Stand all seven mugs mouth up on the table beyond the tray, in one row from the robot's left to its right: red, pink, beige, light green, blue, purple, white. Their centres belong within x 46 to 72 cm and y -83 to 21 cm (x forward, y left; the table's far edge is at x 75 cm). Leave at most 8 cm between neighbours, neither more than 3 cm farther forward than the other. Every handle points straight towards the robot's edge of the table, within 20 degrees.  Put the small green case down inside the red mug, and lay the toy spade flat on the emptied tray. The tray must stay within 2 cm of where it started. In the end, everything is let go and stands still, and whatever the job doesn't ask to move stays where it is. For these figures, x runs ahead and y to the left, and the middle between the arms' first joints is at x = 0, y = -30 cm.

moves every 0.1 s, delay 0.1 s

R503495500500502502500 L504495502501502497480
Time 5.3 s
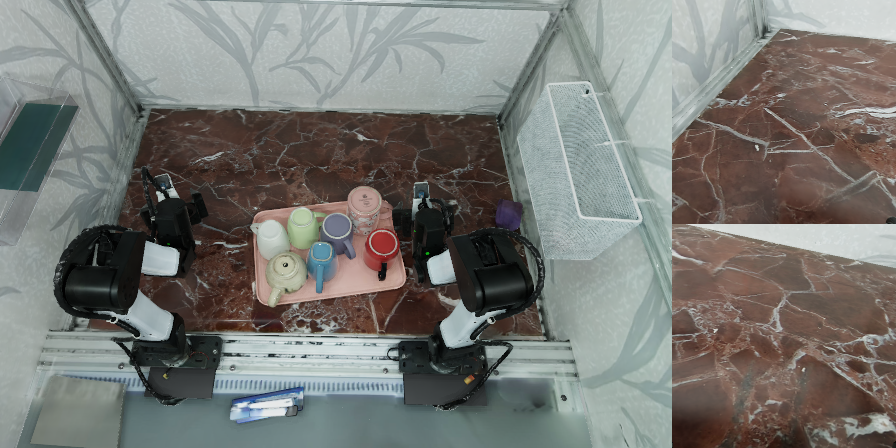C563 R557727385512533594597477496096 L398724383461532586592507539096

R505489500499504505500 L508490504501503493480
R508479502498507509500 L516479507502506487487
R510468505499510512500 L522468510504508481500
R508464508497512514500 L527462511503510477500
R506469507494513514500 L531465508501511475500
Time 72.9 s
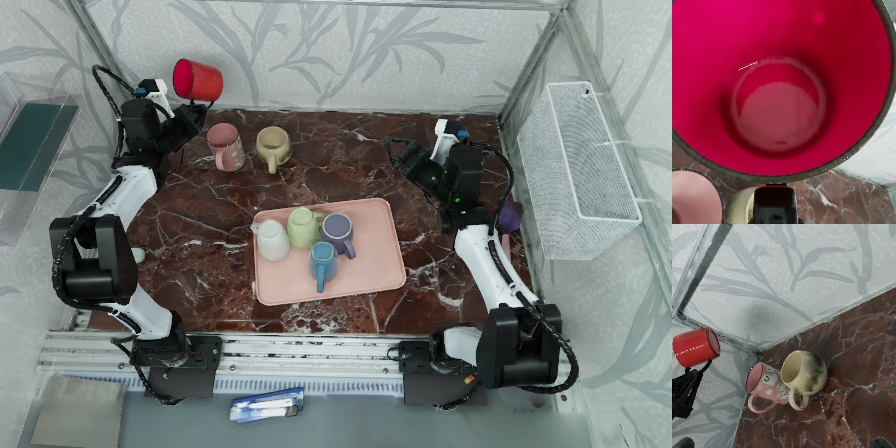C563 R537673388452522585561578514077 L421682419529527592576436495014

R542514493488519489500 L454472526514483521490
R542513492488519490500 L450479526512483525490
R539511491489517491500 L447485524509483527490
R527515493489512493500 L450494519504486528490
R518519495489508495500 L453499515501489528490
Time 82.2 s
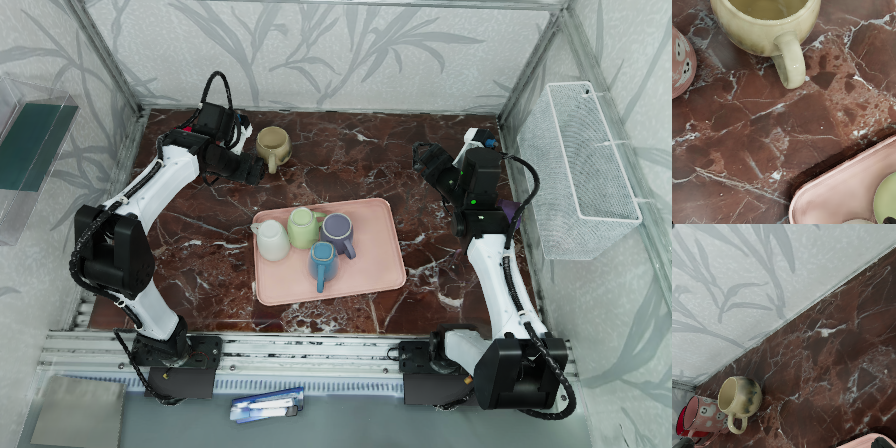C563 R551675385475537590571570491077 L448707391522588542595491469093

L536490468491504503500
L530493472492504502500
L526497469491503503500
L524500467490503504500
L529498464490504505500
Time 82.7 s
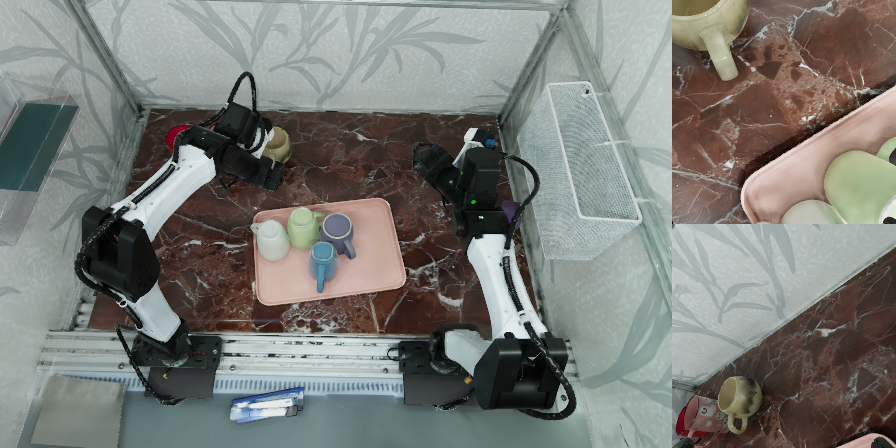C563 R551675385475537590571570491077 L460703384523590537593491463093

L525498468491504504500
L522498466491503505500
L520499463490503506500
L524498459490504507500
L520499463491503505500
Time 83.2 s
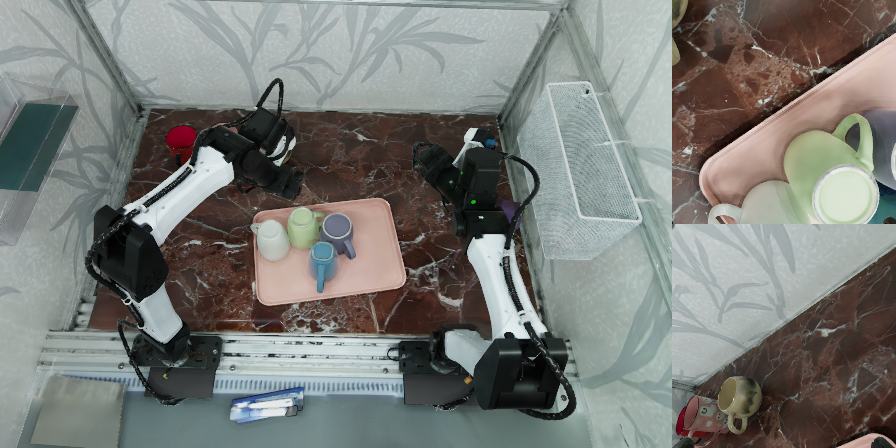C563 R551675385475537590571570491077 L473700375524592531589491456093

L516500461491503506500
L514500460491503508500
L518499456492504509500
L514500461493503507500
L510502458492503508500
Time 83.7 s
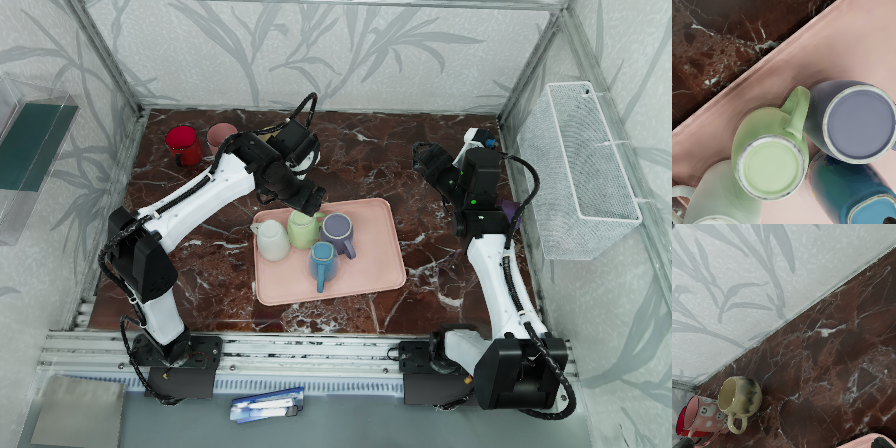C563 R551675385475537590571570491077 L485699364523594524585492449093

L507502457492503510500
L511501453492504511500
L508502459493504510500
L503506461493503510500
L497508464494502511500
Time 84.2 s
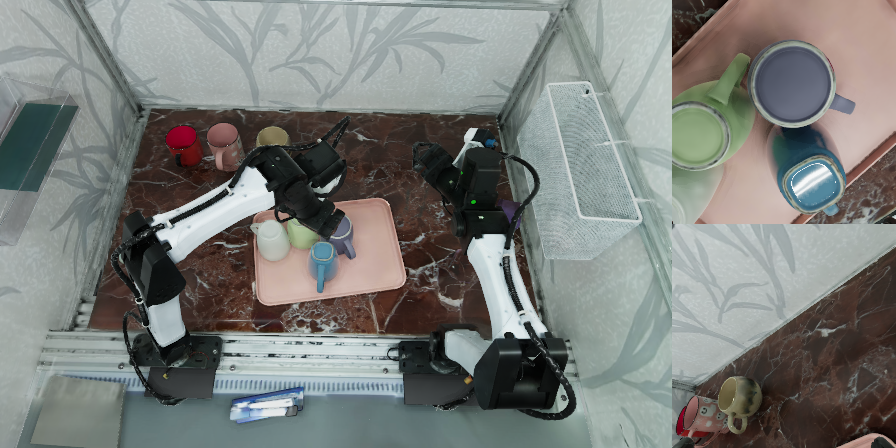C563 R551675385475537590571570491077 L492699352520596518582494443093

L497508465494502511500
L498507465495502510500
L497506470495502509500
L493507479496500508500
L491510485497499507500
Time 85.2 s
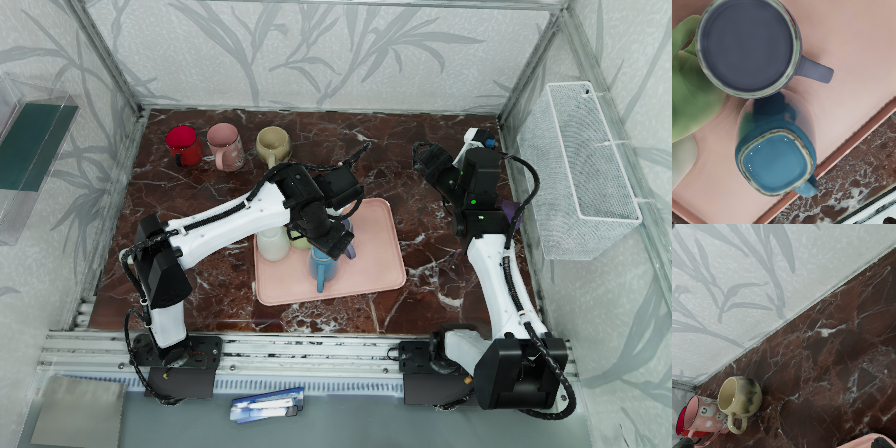C563 R551675385475537590571570491077 L495704344514598515580498440093

L491510488497500506500
L492506488498500505500
L491505488498500506500
L490506488497500506500
L490506487497500506500
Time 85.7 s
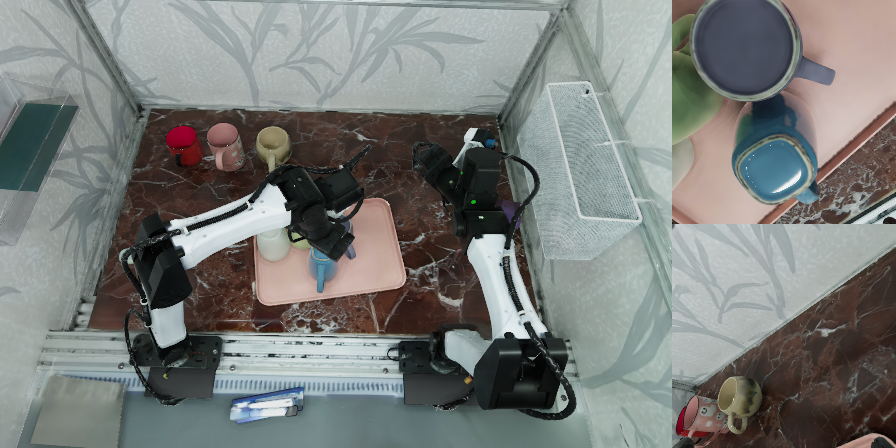C563 R551675385475537590571570491077 L495705344514598515580498440093

L490506487497500506500
L489506488497500506500
L489506487497500506500
L489506487497500506500
L489506487497500506500
L489506487497500506500
L489505487497500506500
L490504489497500506500
L491501492498500504500
L492500494499500504500
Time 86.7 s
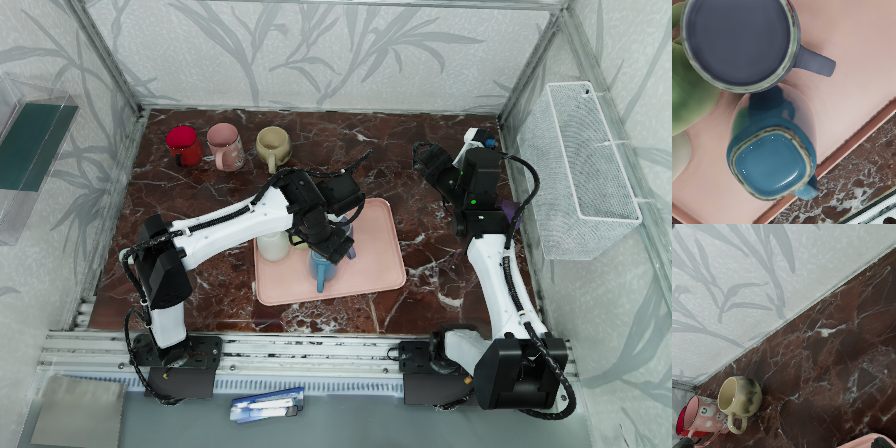C563 R551675385475537590571570491077 L495706342512598514580498440093

L493500495499500503500
L493500495499500503500
L494500495499500503500
L494500495499500503500
L493500495499500503500
L494500495498500503500
L494500495498500503500
L494500495498500503500
L494500495
L495500495
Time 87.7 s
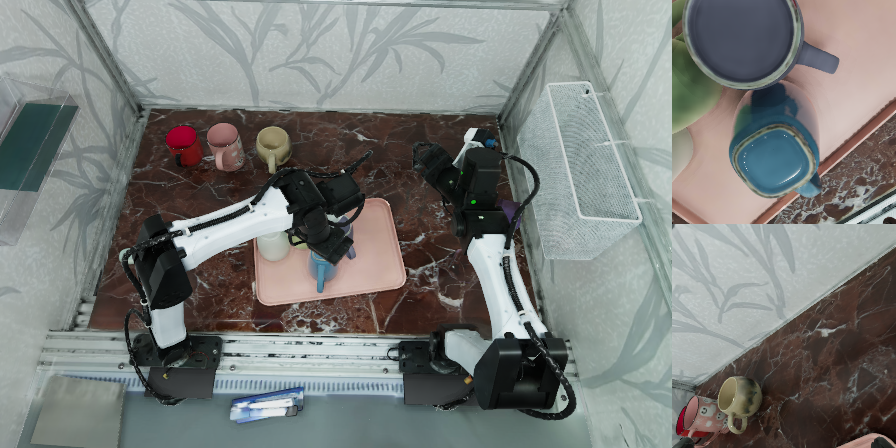C563 R551675385475537590571570491077 L494706342511598513580499440093

L496500496
L497500497
L497499497
L497500497
L498499497
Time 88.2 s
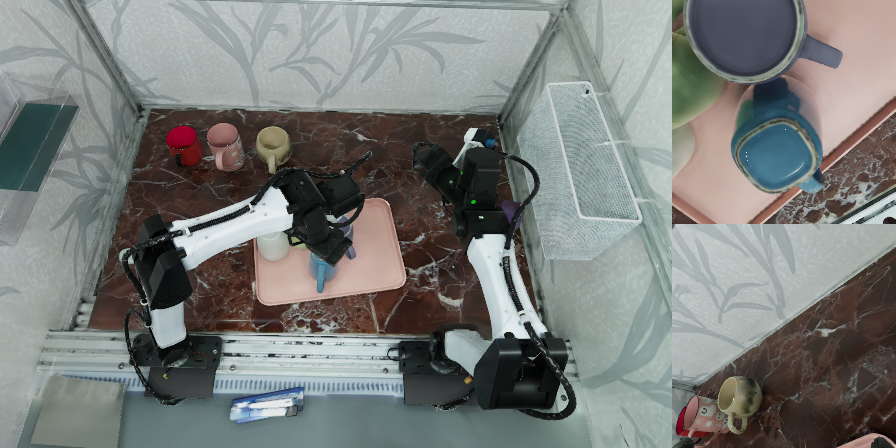C563 R551675385475537590571570491077 L493706341510599513580500440093

L498499498
L499499498
L500501499498497502500
L500503500495495503500
L502512502492492506500
L502519502489490507500
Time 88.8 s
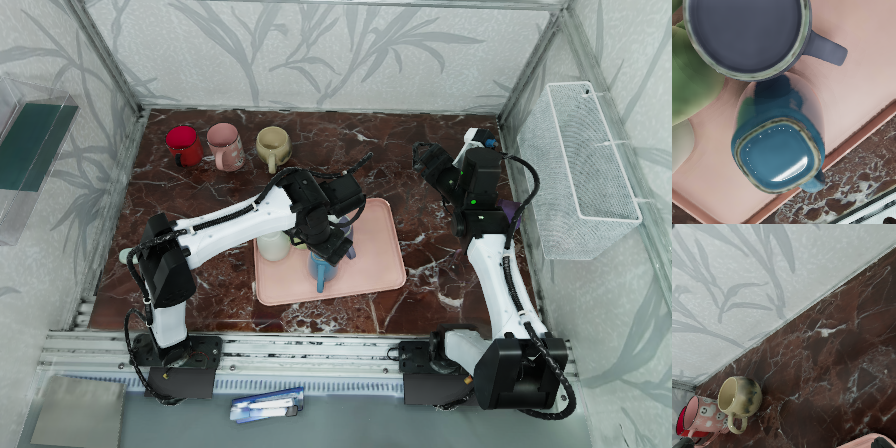C563 R551675385475537590571570491077 L494708342507599510582501442094

L500528500490492506500
L496533499492493504500
L495533499495495501500
L497535500497496500500
L501532502499498498500
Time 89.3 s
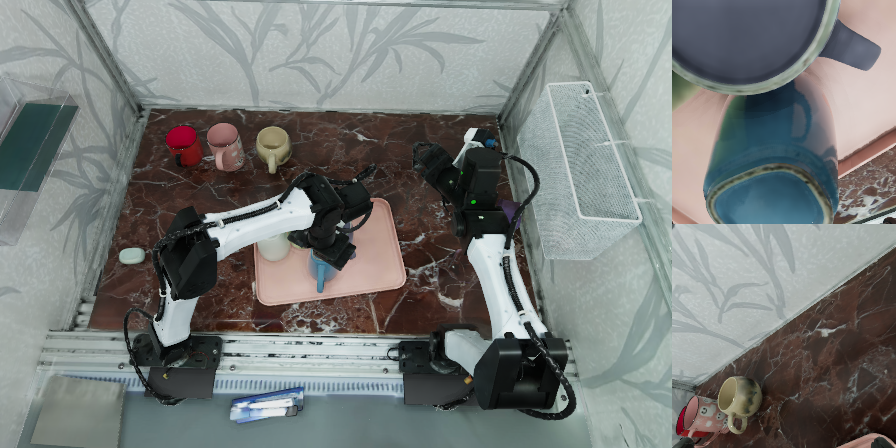C563 R551675385475537590571570491077 L494721341499600502585502447094

L503529504500498498500
L503524504500498497500
L503520504
L501513503499498498460
L501508503499498499460
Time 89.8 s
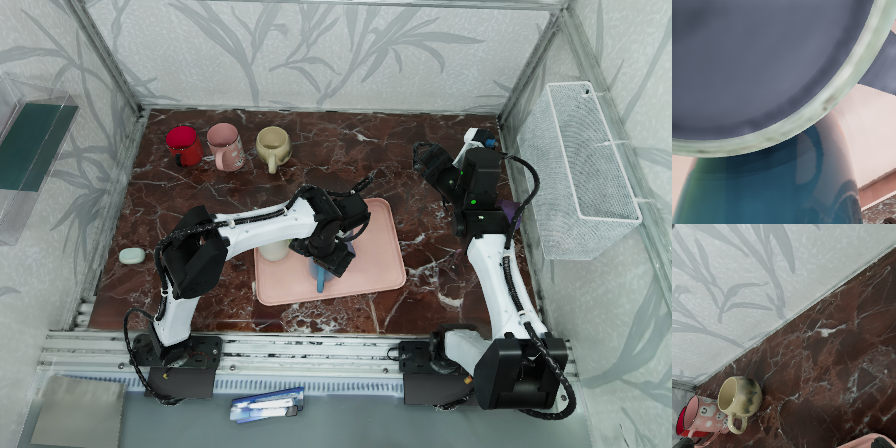C563 R551675385475537590571570491077 L494729341500600503585502448078

L500505502499499499460
L500505502499499499460
L500505502499499499460
L499505501498499499460
R497502500500499501500 L500495501
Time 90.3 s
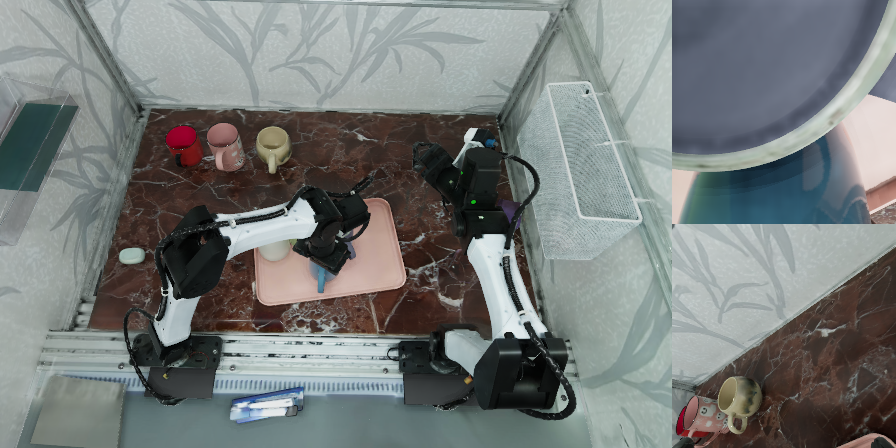C563 R551675385475537590571570491077 L494729341500600503585502448073

R495503500500498503500 L500485502499499499490
R492505499499497505500 L502471500499499497490
R489507499499495507500 L503456499498499495490
R485510498499494508500 L503446495496499489490
R484513497499493509500 L502440491495498485490
R484513497499493509500 L499439488494499483490
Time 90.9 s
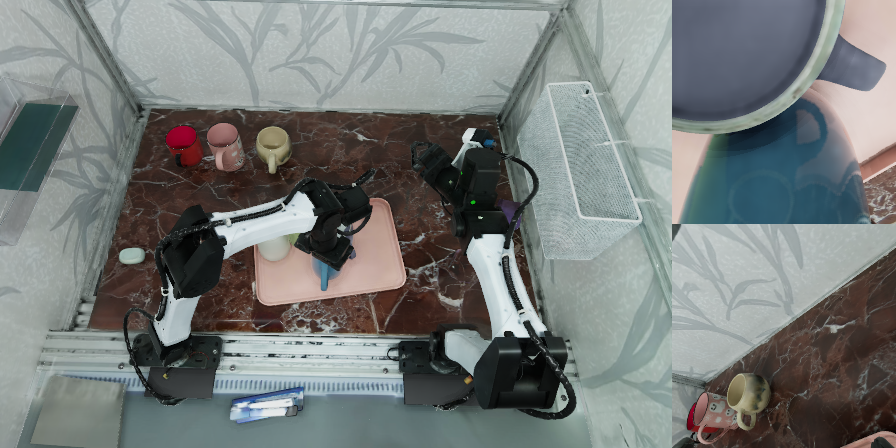C563 R549676385471535589567574493077 L496722341504600499586495449073

R482511497499492510500 L500432488495499479490
R480510496499492511500 L502430489495499475490
R481509496499492510500 L502438491496500477490
R479510495499492511500 L501438495497500475490
R477510495499491512500 L500439497499501473490
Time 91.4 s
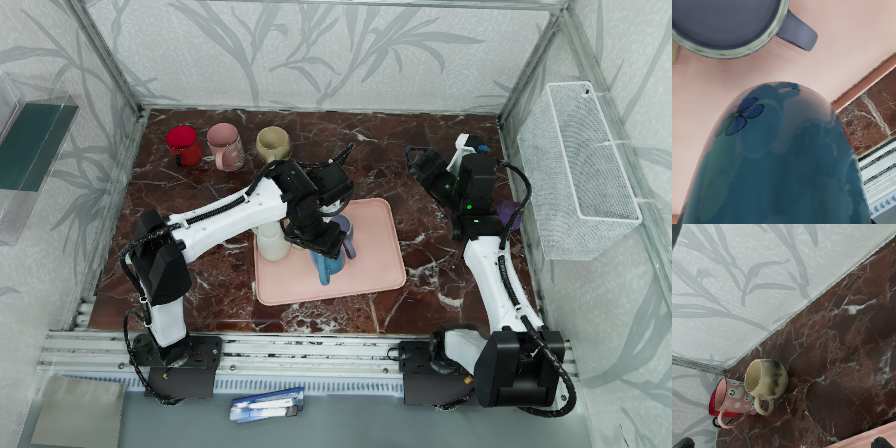C563 R545678384462533587560580496077 L494705339525597492585474454073

R480510495499491510500 L500447498500501476490
R480509494499491510500 L498445504503500474490
R479508493499490511500 L498446510506500472490
R481508493499492510500 L500455510506500476490
R480509493498491510500 L498455519510499475490
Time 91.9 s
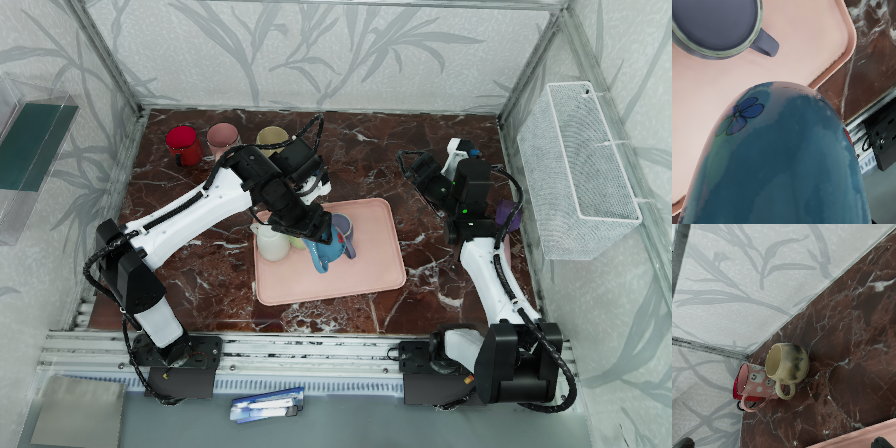C563 R540681383452529583551586500077 L490692342546589494580456460073

R479508493499491510500 L498454524513499474490
R480508493499491509500 L498458523513499476490
R480509492498491509500 L496458531515497476490
R481508491498491510500 L497458534517497476490
R481508491499491509500 L497460535518497477490
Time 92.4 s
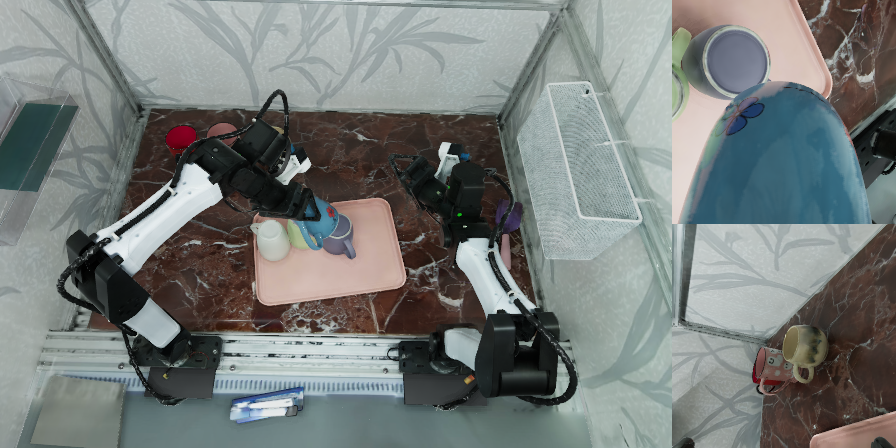C563 R535683382444525579542591502077 L485687352560580505576445464073

R481509491498490509500 L496461540520497477490
R480508491498490510500 L497461542521497476490
R481507490498490509500 L497461541521497476490
R479508488498489510500 L499461544522498472490
R478508488498488511500 L502460545522499467490
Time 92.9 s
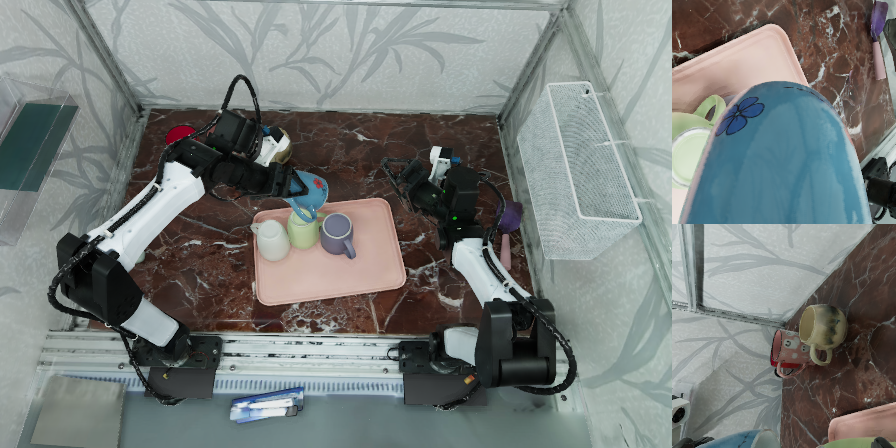C563 R530685381435520574533594503077 L478688368570569520571437468073

R482507489498491509500 L507457533520502472490
R482507489498490509500 L513455527519505470490
R481505488499489510500 L519454524519509468490
R478507487498488511500 L521464521516511466490
R477509485496487512500 L520469521514511467490
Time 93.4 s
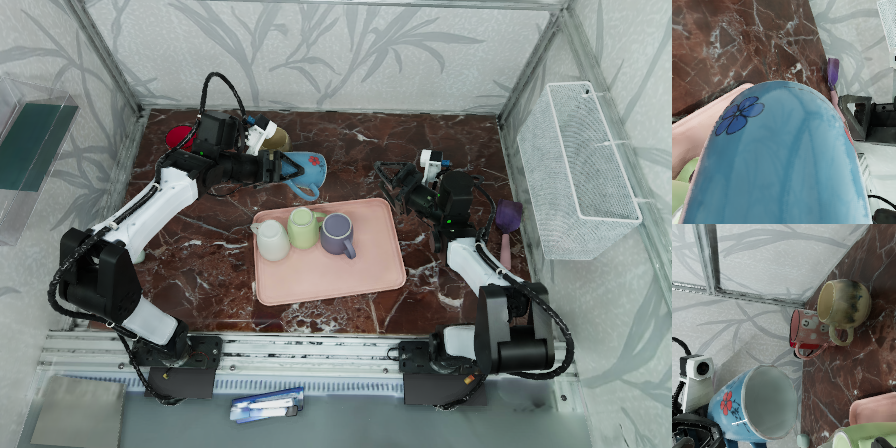C563 R525688380427515567522597503077 L479688378585545526552422466073

R478505484496486512500 L518469520515510469490
R479502484497486512500 L518465518517510471490
R480502483497487511500 L514463518519508473490
R480503483497487510500 L510463518520506476490
R484502485498490508500 L506462513519505481490
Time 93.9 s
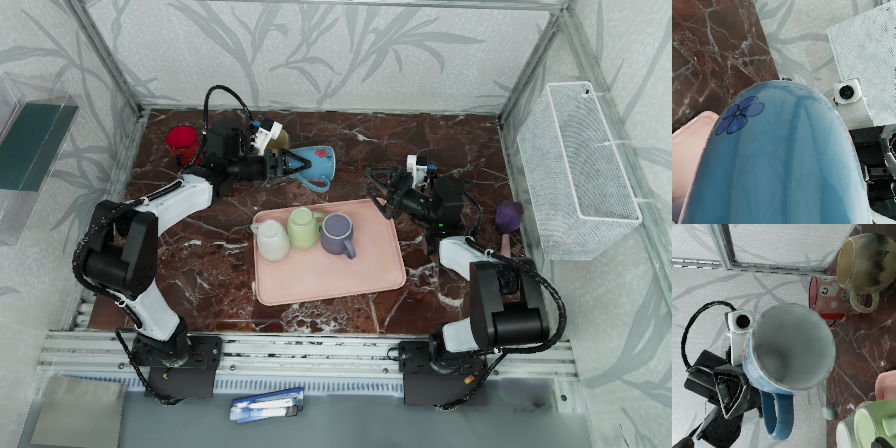C563 R519690377418507556509600501077 L484694386595522523529410467073

R487502487498491506500 L503462510519503484490
R489502487498493505500 L501462508519502486490
R489503488498493504500 L500465507519502487490
R490505489497494503500 L499470507517501488490
R492506490497495502500 L498471505516501490490
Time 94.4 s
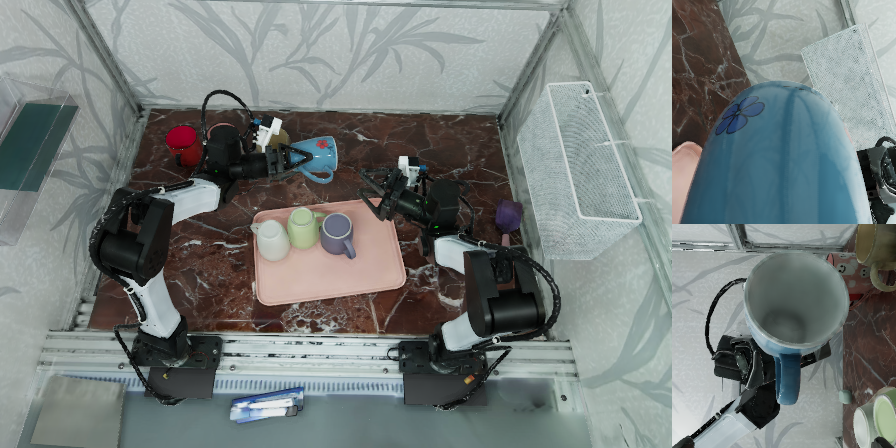C563 R515689376414503551504600501077 L486694390596510526519409463073

R491506492497496502500 L498470504516500490490
R489506493498496501500 L497470504517500490490
R488507494498496501500 L497471505517500490490
R491505495498497501500 L496472503516500492490
R494503497 L496470501515500494490
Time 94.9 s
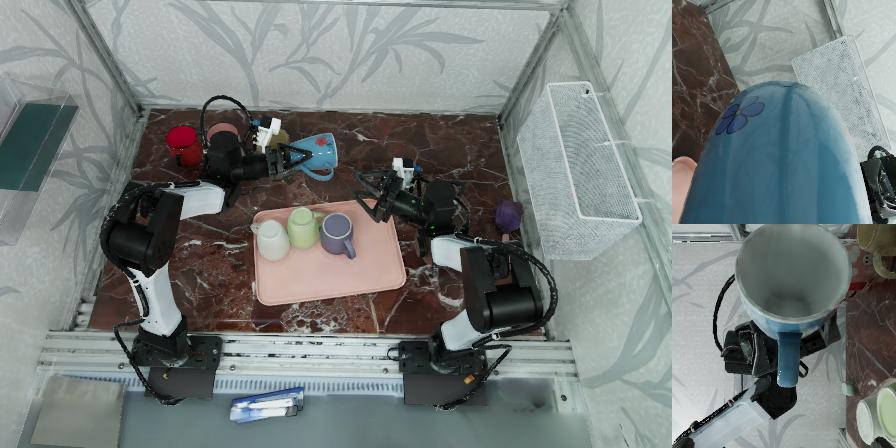C563 R513691375413503548503600499077 L486695393596503527514408462073

R496501497 L496468499515500495490
R496501497 L497468499515500495490
R496501497 L497469499515500496490
R496501497 L497470499515500496490
R496501497 L497470499514500496490
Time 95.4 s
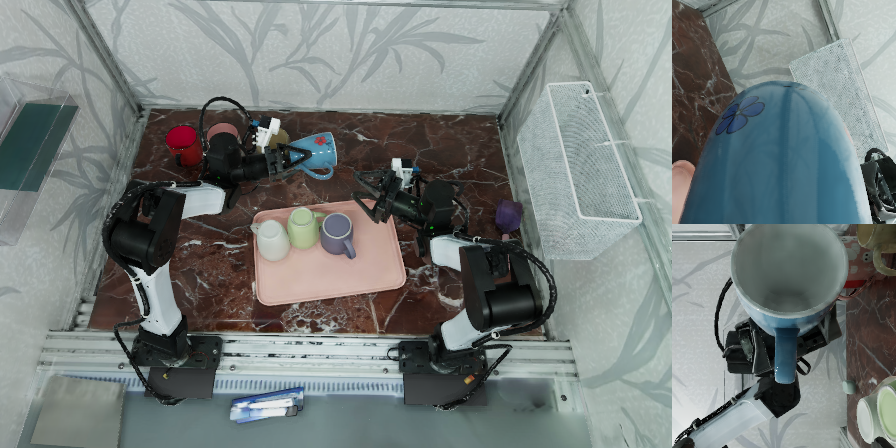C563 R513691375412503548502600499077 L485695393596502527513408462073

R496501497 L497470499514500496490
R496502497 L497470499515500496490
R497502497 L497470499515500496490
R499502498 L497470499515500496490
R499501498 L497470499514500496490
R499501498 L497471499514500496490
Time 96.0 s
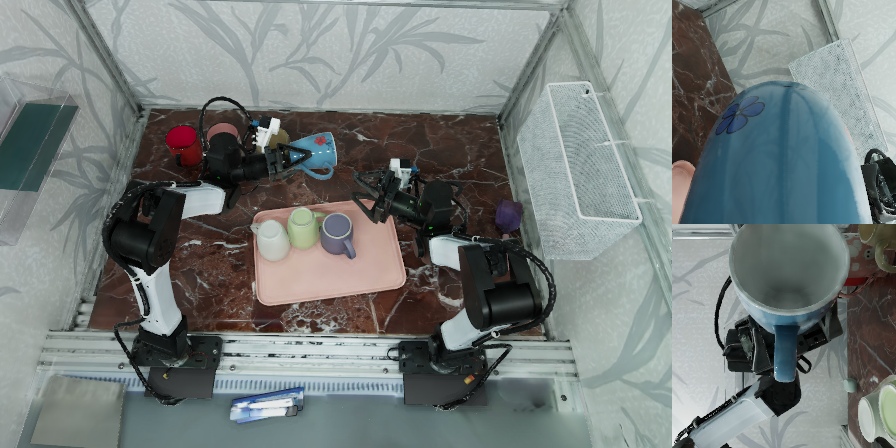C563 R512691375412502548502600499077 L485694393596502527513409461073

R499502498 L497472499513500496490
R499502498 L497473499513500497490
R499502498 L498474499512500497490
R499502498 L498474499512500497490
R499502498 L498474499512500497490
R500502498 L498474499512500497490
R500502499 L498474499512500497490
R500502499 L498474499512500497490
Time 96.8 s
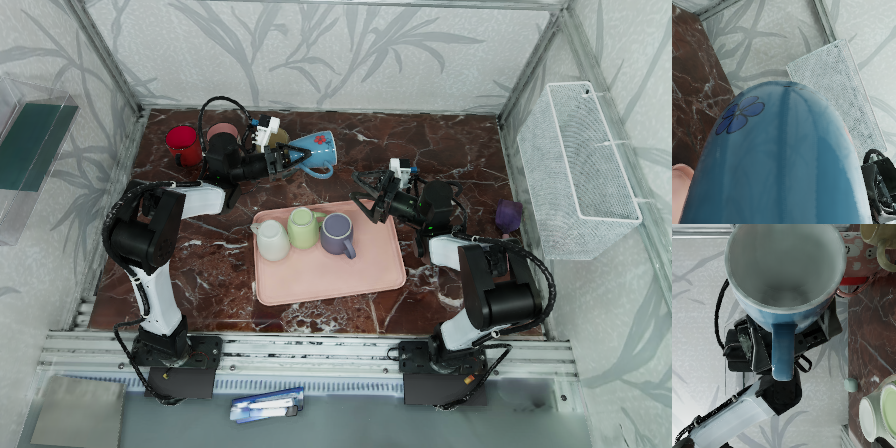C563 R512690375412502547502600499077 L485694393596501527512409460073

R500502499 L498475499512500497490
R500502499 L498477499511500497490
R500502499 L499480498509501498490
R500502499 L499484498507501498490
R500502499 L499485498506501499490
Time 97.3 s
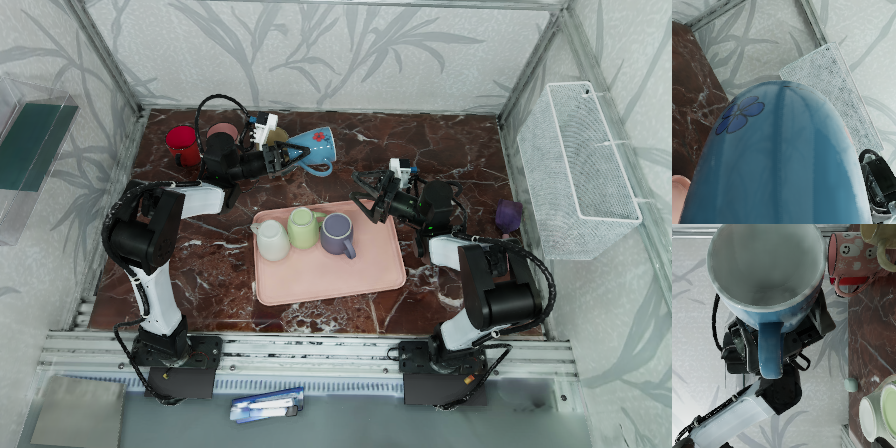C563 R512690375412502547502600499077 L485691393596498527511411455073

R500502499 L500486498505501499490
R500502499 L500486499505500499490
R501502499 L500486499505500499490
R497498504501501500500 L500487499504500499490
R493493510503502500500 L500488499504500499490
R483492515504502500500 L500488499504500499490
R476489522505503500500 L500489499504500499490
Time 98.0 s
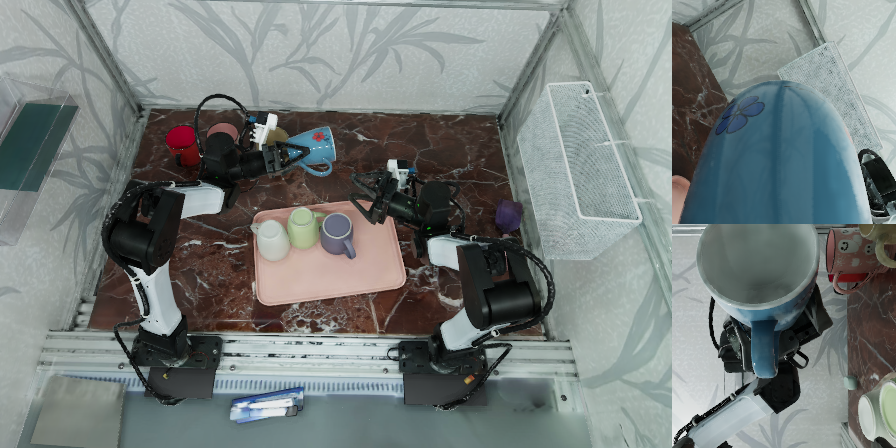C563 R509691375411502546502600498077 L485691393596497527511412455073

R472489524505503500500 L500490499504500499490
R473490524504504500500 L500490499503500499490
R477492522503504499500 L500491499503500499490
R481494520503504499500 L500492499
R485496518502504499500 L500492499
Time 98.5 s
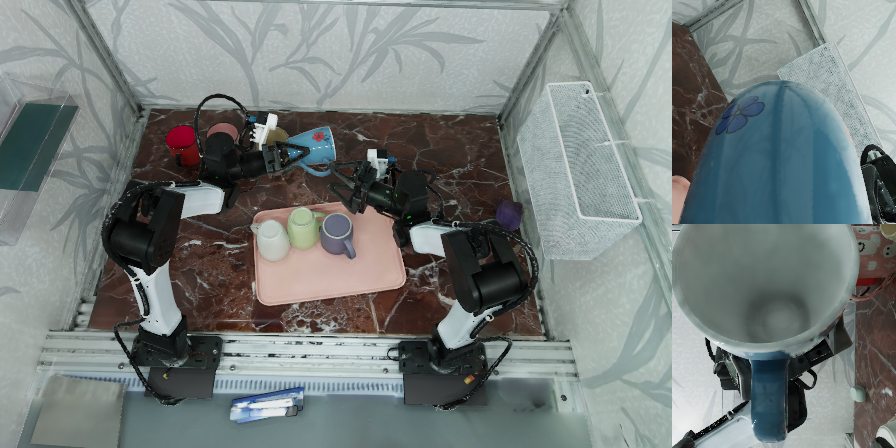C563 R497689381411501546501600501077 L485691393596497527511412454073

R487498517502504499500 L500493499
R492497513502504499460 L500493499
R497496510502503499460 L500493499
R500496508502503499460 L500493499
R501495508502502499463 L500494499
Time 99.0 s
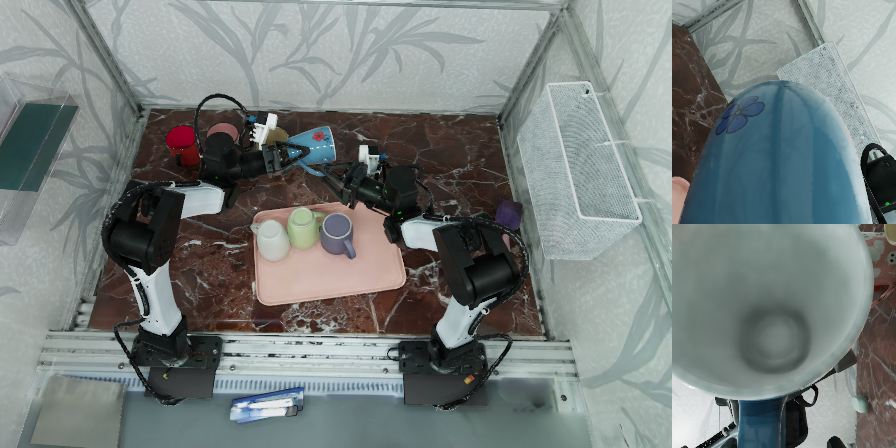C563 R494689384412501548501600500028 L485691393596497527510412454073

R501496507502502499473 L500494499
R501501507499502499486 L501492498
R501501506498502499486 L501492498
R501501507497502500486 L501492498
R501493506500502501490 L501493498502501500490
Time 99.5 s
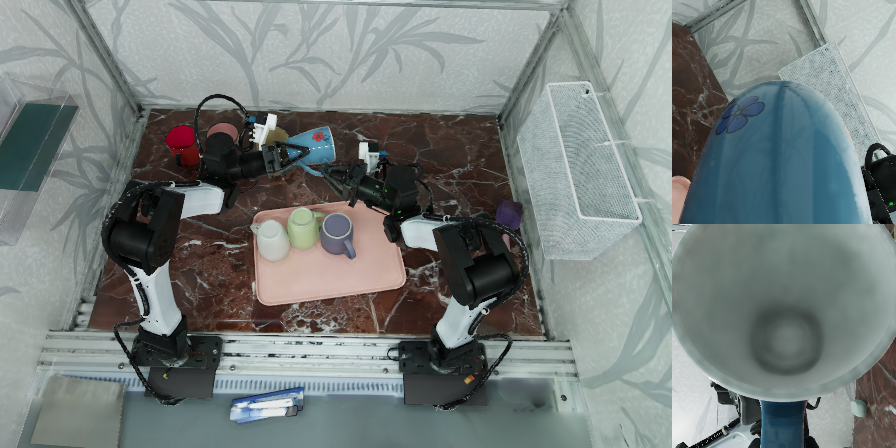C563 R494688384412500547502600505015 L485691393596498528511412455073

R501485506504502502490 L501493498
R502477506507502503490 L501498499500501500523
R502470506510502504490 L501503499498501501523
R503473511511504501490 L492505496498501501521
R503473516513505498490 L483512494494500502500
R506478524515508491490 L473513491494501502500
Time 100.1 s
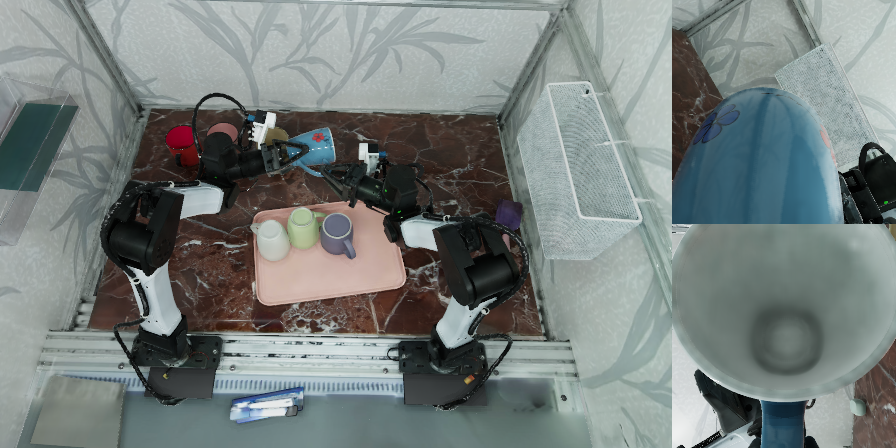C563 R494689384412501548503600503015 L483690393596496528510413452094

R508482531516511486490 L467513488494501502500
R512486535516513481490 L471514486497504504500
R514491538516515478490 L475515483501506507500
R517491537516514476490 L486517482505508511500
R517487536517513476490 L494525482505509515500
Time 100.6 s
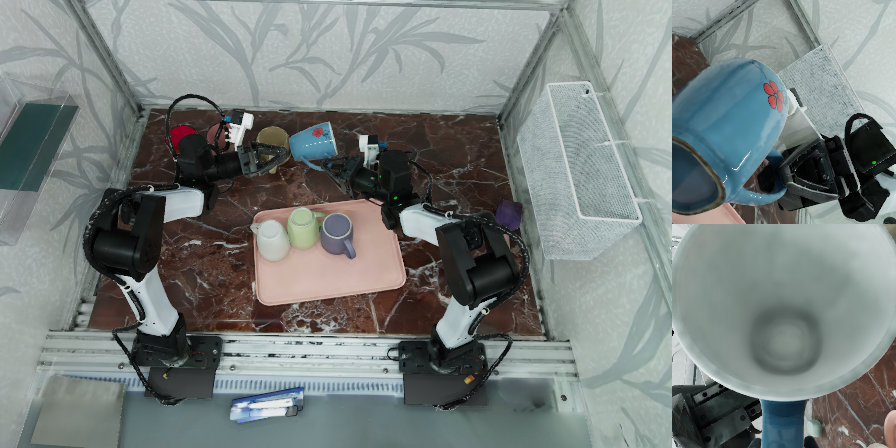C563 R495695393420520557528596505015 L470687390596497528513418445094

R518485535518511475490 L500530483504509517500
R518484535518510475490 L502531485504509517500
R519486534517509474490 L501528486505508517500
R519489534515509474490 L501528485506508517500
R520492534513508473490 L500529482506508518500
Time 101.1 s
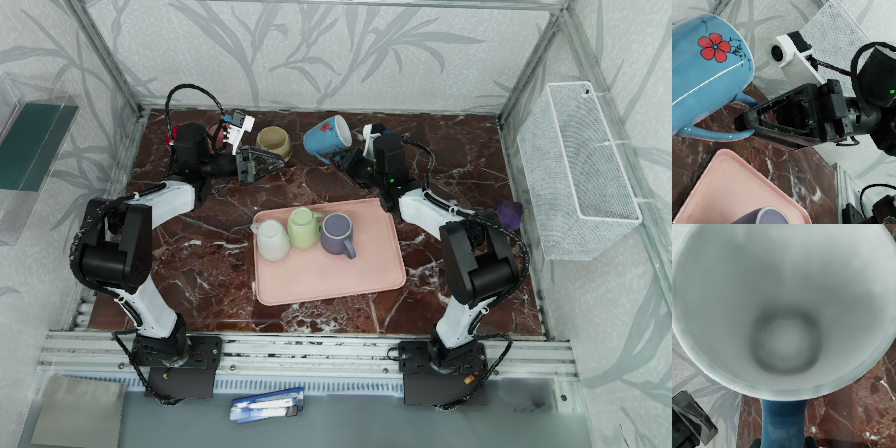C563 R501700402436540566558581506015 L470690386597510521522434429094

R521493533512508473490 L500530481505508519500
R521492531512506473490 L497531480505508521500
R520491529511506472490 L495531479505508522500
R519490528511505472490 L492533475504510523500
R518490527510504472490 L490535471503511524500
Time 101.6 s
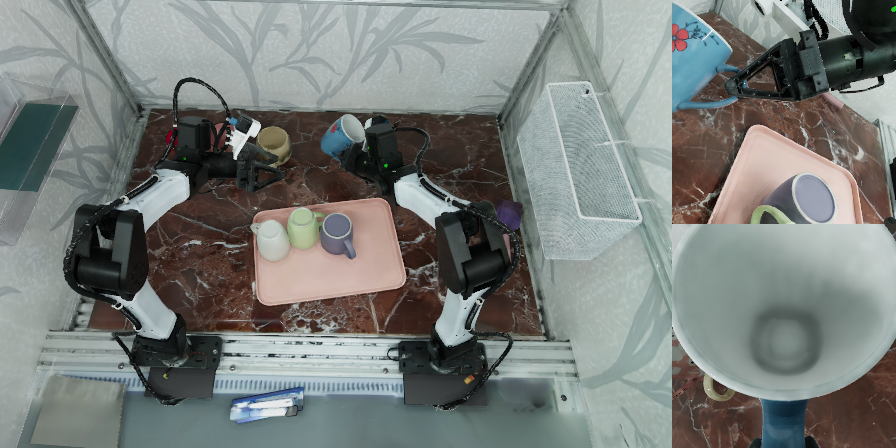C563 R508709409459559569582557501015 L468693384595527518529456415094

R518491525509503472490 L487534468502512525500
R519491524509503472490 L485532465501514525500
R520492523508503472490 L483529462501515524500
R520491522508503472490 L481526460500516524500
R520494521507503472490 L480525458499517523500
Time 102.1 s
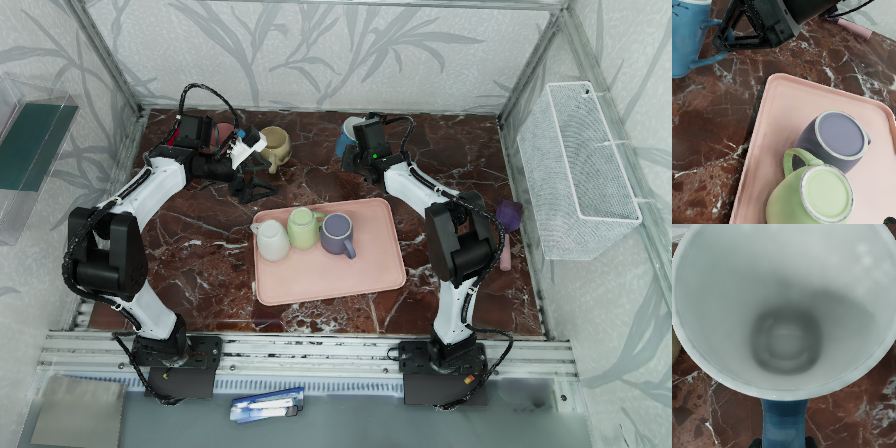C563 R513717413482571568597525499015 L464698379586549513526480406094

R520495520507503473490 L479522457499518523500
R514499518508502481490 L478520456499519523500
R510501517509502488490 L478519455498519522500
R505498517509502494490 L477518455497520522500
R503497517510502497490 L477518455497520522500
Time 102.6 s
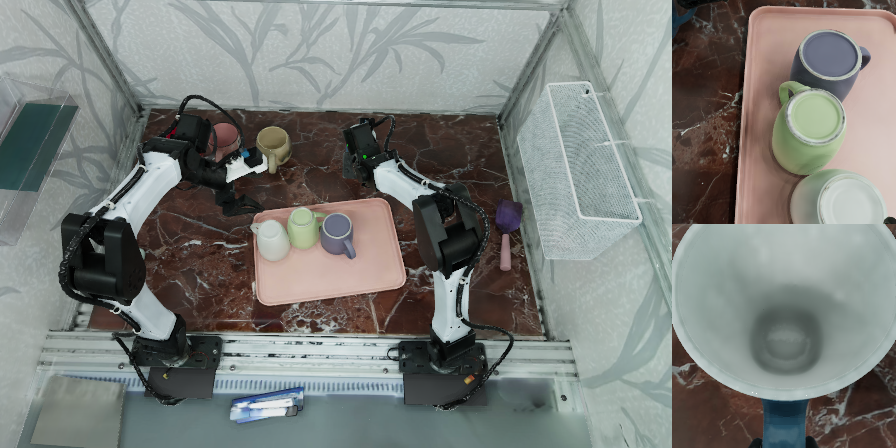C563 R518726414499575566600502499015 L457701371573568507510499401094

R501496513508501498490 L477518456496519522500
R501496510506501499490 L478518457495519521500
R501490511507501499490 L485515462492514516500
R502493508505501499490 L494518467490510511500
R502496507504500499490 L500519470488506507500
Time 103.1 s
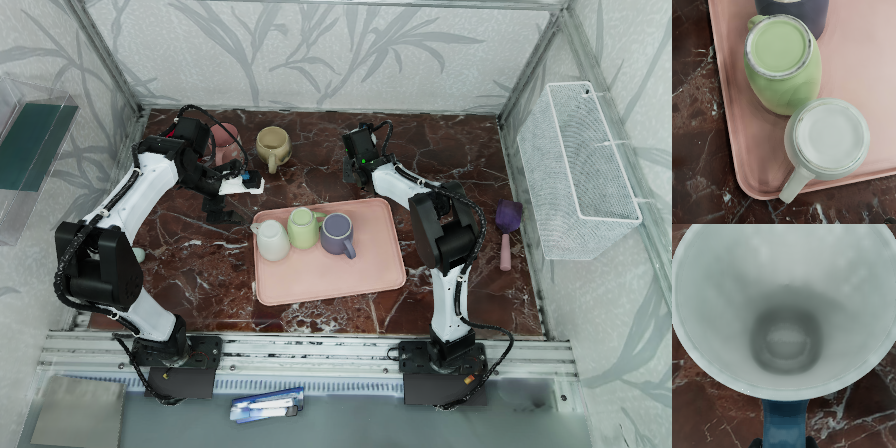C563 R518729414500575567600501499015 L450704367558581505493511401094

R503498505503500498490 L503520471487504505500
R503499504502500498490 L503522471486503504500
R503499504 L502519473486502503500
R503501502501501498490 L500515474487502503500
R504504500500500498490 L500513475486501503500
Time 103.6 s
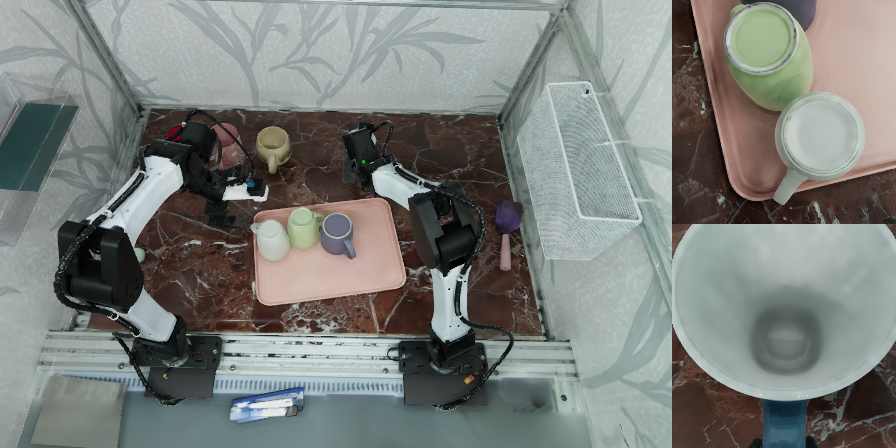C563 R518729414500574567600500500015 L452707365556583504490511401094

R504507499499500497490 L499512474486501503500
R505509497498500497490 L500512473486501503500
R505508497497500497490 L499512473485501502500
R504508497497500497490 L499512473485501502500
R504508497497500497490 L499512473485501502500
R505508497497500497490 L499512473485501502500
R505508497497500497490 L499512473485501502500
R504508497497500497490 L499512473485501502500
R505508497497500497490 L499512473485501502500
R505508497497500497490 L499511474486501502500
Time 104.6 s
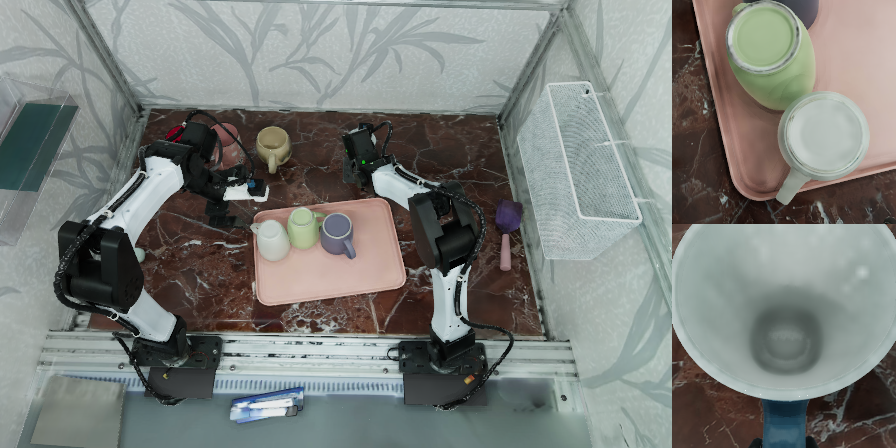C563 R518729414500574567600500500015 L452708365556583503489511401094

R505508497497500497490 L499510477487501502500
R504508497497500497490 L499507482489501502500
R504508497497500497490 L499506485491500501500
R504508498497500497490 L499506486491500501500
R505508498497501498490 L499506487492500501500
